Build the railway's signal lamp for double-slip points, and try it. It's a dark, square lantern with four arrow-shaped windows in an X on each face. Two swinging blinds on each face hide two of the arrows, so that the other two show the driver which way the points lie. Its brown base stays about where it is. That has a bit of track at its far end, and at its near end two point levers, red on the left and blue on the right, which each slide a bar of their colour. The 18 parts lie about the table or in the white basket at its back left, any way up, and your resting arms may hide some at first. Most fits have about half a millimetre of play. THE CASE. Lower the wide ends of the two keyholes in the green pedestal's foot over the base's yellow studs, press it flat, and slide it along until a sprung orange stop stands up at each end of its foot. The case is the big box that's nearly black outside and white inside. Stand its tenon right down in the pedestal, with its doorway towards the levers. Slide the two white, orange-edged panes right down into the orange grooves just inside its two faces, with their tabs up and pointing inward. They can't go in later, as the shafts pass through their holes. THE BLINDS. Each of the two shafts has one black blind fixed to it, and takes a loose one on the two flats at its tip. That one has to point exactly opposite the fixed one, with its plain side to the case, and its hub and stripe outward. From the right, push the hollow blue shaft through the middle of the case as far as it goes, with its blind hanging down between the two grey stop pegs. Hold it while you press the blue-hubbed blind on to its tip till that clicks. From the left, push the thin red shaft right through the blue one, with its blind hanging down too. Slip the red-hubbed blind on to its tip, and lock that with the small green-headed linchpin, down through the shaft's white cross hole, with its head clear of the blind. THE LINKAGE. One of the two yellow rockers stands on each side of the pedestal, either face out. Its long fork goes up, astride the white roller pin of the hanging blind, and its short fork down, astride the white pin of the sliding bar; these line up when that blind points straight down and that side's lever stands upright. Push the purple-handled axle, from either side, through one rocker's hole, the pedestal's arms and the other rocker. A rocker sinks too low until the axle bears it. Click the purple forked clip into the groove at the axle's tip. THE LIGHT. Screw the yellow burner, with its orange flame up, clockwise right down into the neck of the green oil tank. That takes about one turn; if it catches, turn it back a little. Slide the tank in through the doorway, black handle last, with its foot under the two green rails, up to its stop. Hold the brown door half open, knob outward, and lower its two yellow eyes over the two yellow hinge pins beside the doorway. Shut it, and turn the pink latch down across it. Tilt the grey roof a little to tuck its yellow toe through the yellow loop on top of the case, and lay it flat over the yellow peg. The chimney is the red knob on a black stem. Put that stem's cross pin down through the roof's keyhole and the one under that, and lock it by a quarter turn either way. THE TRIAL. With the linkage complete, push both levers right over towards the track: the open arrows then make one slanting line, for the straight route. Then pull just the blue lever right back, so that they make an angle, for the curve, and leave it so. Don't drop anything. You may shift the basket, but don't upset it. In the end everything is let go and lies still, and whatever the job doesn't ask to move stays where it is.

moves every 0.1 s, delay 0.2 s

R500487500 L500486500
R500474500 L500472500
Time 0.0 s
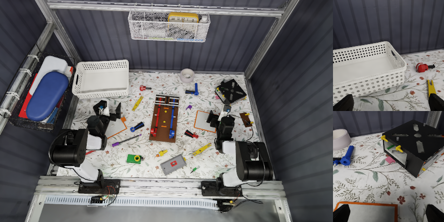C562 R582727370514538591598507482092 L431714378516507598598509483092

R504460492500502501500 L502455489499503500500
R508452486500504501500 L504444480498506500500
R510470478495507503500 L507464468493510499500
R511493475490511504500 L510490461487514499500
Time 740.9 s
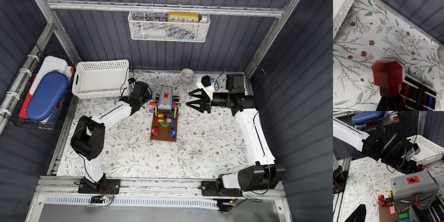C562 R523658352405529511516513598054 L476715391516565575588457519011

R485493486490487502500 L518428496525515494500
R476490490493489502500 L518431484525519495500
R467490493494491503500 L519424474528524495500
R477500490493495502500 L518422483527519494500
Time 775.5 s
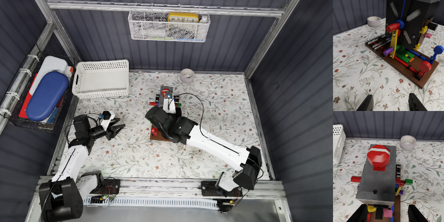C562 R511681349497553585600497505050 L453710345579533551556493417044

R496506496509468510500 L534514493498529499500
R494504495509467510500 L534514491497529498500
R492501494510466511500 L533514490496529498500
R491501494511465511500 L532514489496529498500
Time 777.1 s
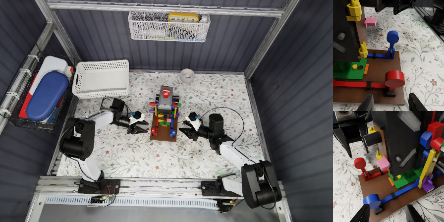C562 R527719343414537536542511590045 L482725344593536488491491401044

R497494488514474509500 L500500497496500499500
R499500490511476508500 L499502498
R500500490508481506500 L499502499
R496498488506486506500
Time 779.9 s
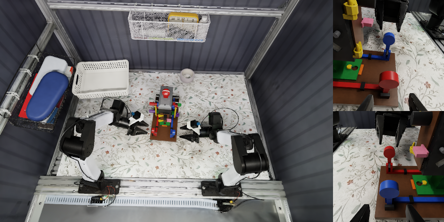C562 R523726337403525506506501600045 L483725343593533487491487401044

R471508511502504498500 L531512497
R482503525504506498500 L521510508
R487500529504504499500 L511508520500497501500
R489496523504501500500 L504505519500497501500
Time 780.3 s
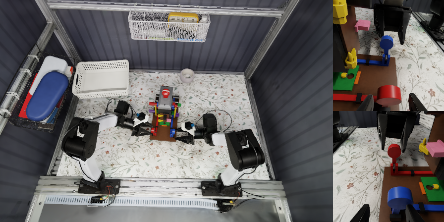C562 R519730338404527507508504600045 L490727341593533485489486402044

R490494521505500501500 L502502518501497501500
R490491520507499501500 L500501517
R491491522507499501500 L500503519
R491491523508498501500 L500505519
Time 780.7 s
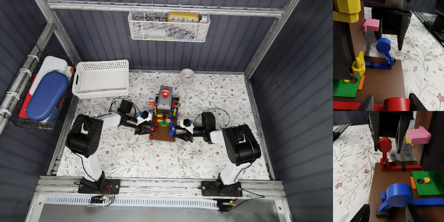C562 R518733342405529508511508599045 L492729346593533486490485402044

R491489521510498502500 L500506512
R491489520511498502500 L500506509
R491489519511498502500 L499506508
R496494517508499502500 L499506511
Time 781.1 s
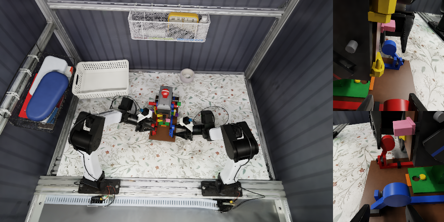C562 R517733346404529508510506599045 L492730350593533486491485402044

R499497513505500502500 L499505509
R500497512505501501500 L499504507
R500495512505501501500 L498504505
R501494513505502500500 L498504506502499502500
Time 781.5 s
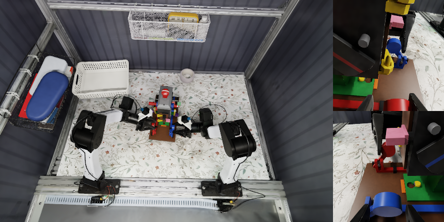C562 R516734347404528507509504600045 L492731352593533486491485402044

R501495514505502500500 L498504506502499502500
R501496513505502500500 L498504505502499502500
R501496512504502500500 L498504505502498502500
R501496512504502500500 L498503505502498502500
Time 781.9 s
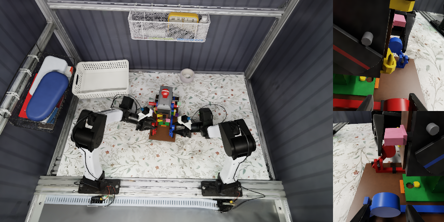C562 R516733348404528507508503600045 L492732352593533486491485402044

R502496512504502500500 L498503505502498502500
R501496512504502500500 L498504505502498502500
R501496511504502500500 L498503505502498502500
R500496510504502500500 L498503505502499502500
R500496510504502500500 L498503504
R500496510504502499500 L498503504
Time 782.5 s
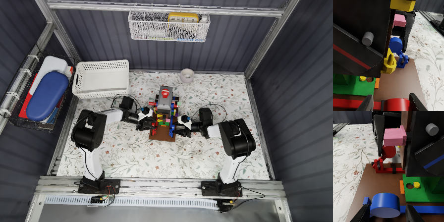C562 R516733348404527507508504600045 L492732352593533486491485402045

R500496510504502499500 L499503504
R500496510504502499500 L499503504
R500496510505503499500 L499502504
R500496509505503499500 L499502503
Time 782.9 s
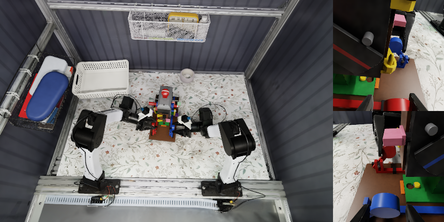C562 R516734348404527506507504600045 L492732352593533486491485402045

R500496509505502500500 L499502503
R496491495505503500500 L497501499502501500500
R491487482505503500500 L495500494502502500500
R493487482505503500500 L495500494
R494487481503502501500 L496499494
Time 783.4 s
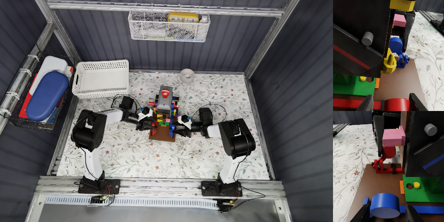C562 R516733348404528509510502600045 L492732352593533486490487401045

R498490483 L497498494
R500494478 L497498495
R499495475496500500500 L498498495
R499498472495499500500 L498497495497501499500
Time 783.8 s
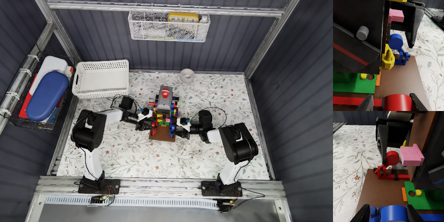C562 R514729345404527513512495599045 L491732352593535487490489401045

R499501470494499500500 L499497495497501499500
R499505468494499500500 L500497495
R499508466493498499500 L502496495
R499512465491498499500 L503496496
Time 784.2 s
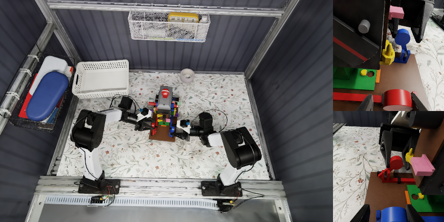C562 R513727341404525515513491599045 L490733352593536487491488401045

R499514466490498499500 L503495496
R500513471491498499500 L503495496
R501511476492499499500 L503495497
R501510479493499499500 L503495498
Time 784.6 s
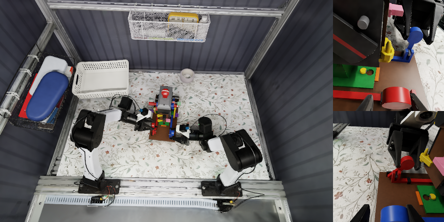C562 R512729335404526513512493599045 L490733351592536487491487401045

R501512478493499499500 L503495498
R501512479493499499500 L503495498
R502512479492498498500 L502496498
R502513480492498498500 L502497499
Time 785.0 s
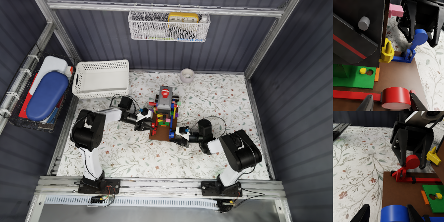C562 R512729333404525514513493599045 L490733352592536486491487401045

R502514480491498498500 L501497499
R503515479490498498500 L501498500
R503514480490498498500
R503513481490498498500
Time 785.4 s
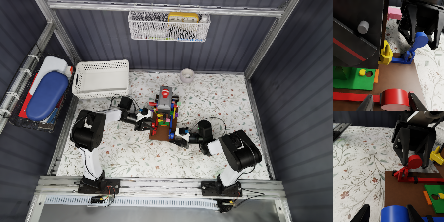C562 R512730333404525514512493599045 L490732351593534486490486401045

R502513481491498498500
R502512482491498498500
R502512482491498498500
R502510485492498498500
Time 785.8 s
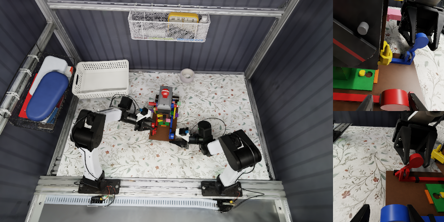C562 R512731331404526513512495599045 L490732351593534486490486401045

R502507490494499499500
R501505493496499499500
R501504494496499499500
R501503496497499499500
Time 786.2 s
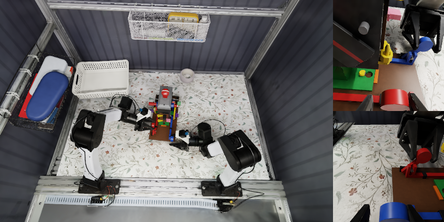C562 R512732329404527512512498599045 L490732351593534486490486401045

R501503496497499499500
R501502496
R501502496
R503499501 L500498498
R506497506498500500500 L499496497500501499500
R516495505 L489493498
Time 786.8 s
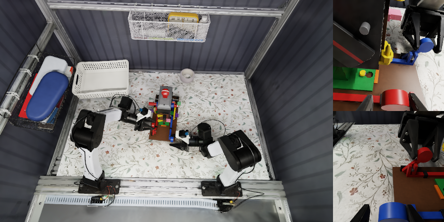C562 R512732329404527511511499599045 L490732351593534486490486401045

R524492502 L480491499
R532489501 L471489500
R534484500505499501500 L463488501
R537479502508499502500 L460486495497500500500
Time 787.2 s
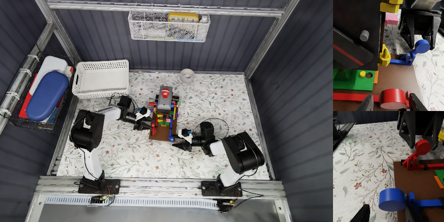C562 R519733328405529509512509599045 L487729353593534486489489401045

R539476504509499502500 L460486489496499500500
R535475506510499502500 L465488485494499500500
R531472507510505501500 L473482480496492499500
R528472506510512500500 L480474479499485499500
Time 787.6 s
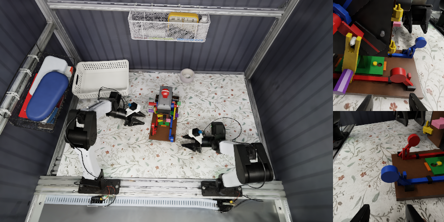C562 R533728328405529513517510598045 L473723355594534490493490401045

R528469511510518500500 L486468476501479499500
R528469516509521500500 L488467485502476498500
R529470522507524499500 L487471493501473498500
R530470525507526498500 L486476497500472498500
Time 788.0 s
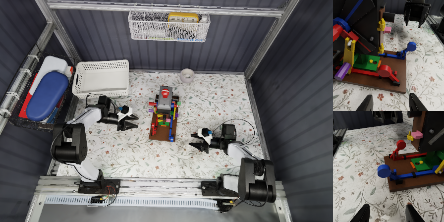C562 R540721327408527527530506595045 L469712345594533506508494401045

R531469528507527497500 L481479499499470499500
R533468529507528497500 L477478501499469500500
R534467530506529497500 L470482505499468500500
R536467529506530497500 L465487506499468499500
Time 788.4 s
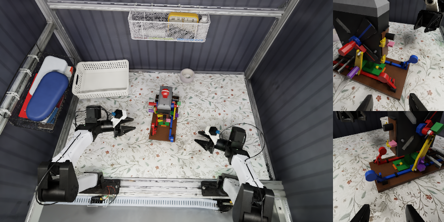C562 R548712331417526550553506584045 L465700340590528534535499406045

R536466528507531496500 L459497509498468499500
R538465528507531496500 L456503510498468499500
R537465527507530496500 L456506512498470499500
R536466526506528497500 L460508512498473500500
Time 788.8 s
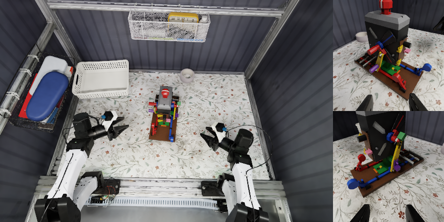C562 R555707335432527568572506569045 L454695340577525558560500420045

R533465525507525496500 L466508512499477500500
R528467522509520495500 L475509510499483500500
R522469518510514495500 L478509509499485501500
R517471515511510495500 L478508509499486501500
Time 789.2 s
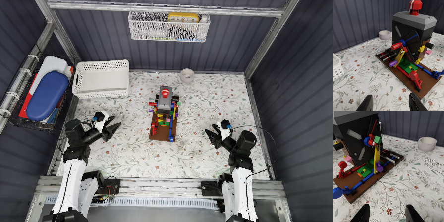C562 R560704338444530578583509556045 L447695341567524571573499431045

R514470513512508495500 L478507509500486501500
R513469513513507494500 L479507509500487501500
R513469513513506494500 L480507508500488501500
R511473512512505495500 L480506508500488501500
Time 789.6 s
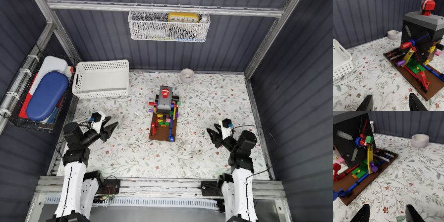C562 R562705338448531579585510552045 L443696342561524576578499438045

R508479509510503496500 L480507508500488501500
R504487505507502497500 L483507507500489501500
R502492503505501498500 L486507507500491502500
R500495501503500499500 L488506506500493502500
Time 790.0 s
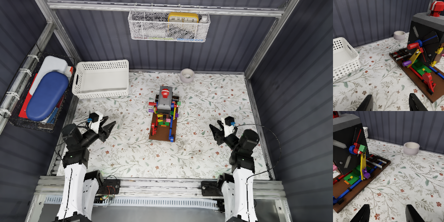C562 R565699341453526584588502548045 L440696342555523580582499443045

R499498500 L489506506500494502500
L489506506500494502500
R499501499 L490506506500494502500
R499502499 L491506505500495501500
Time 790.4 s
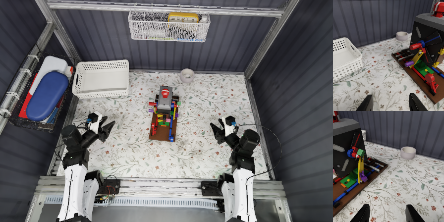C562 R565697341454525585588500548045 L440695342554522581583500445045

L494504504500497501500
L496502503
hold
hold
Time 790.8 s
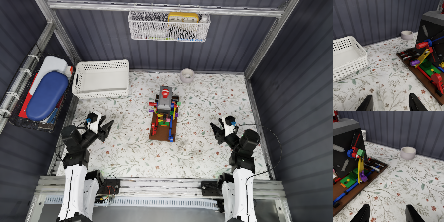C562 R565697341454525585588500548045 L437697344550523583586501448045

hold
hold
hold
hold
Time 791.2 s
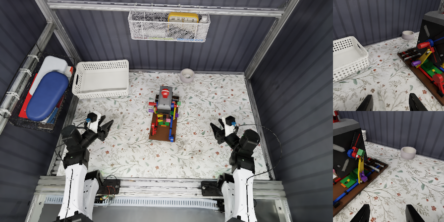C562 R565697341453525585588500548045 L437697344550523584586501449045

hold
hold
hold
hold
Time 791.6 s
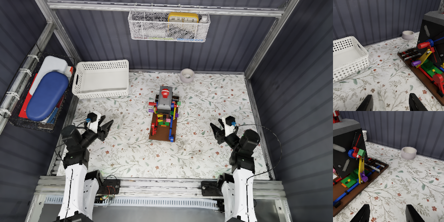C562 R565697341453525585587500548045 L437697344550523584586501449045

hold
hold
hold
hold
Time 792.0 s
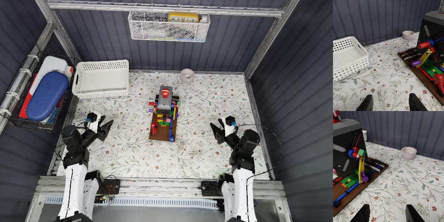C562 R565697341453525585587501548045 L437697344550523584586501449045

hold
hold
hold
hold
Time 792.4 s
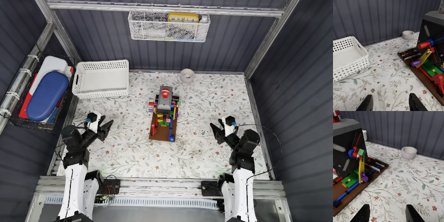C562 R565697341453525585587501548045 L437697344550523584586501449045

done
